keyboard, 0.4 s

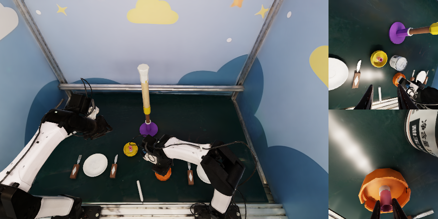R 13 837 314, 1 100 1, 49 -1 87, 17. L -242 658 417, 39 86 34, 86 -47 22, 38. Camera 885, 2 77 64, 100 -2 0

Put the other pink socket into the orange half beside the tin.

R> d12 r36 w25 e2 x5
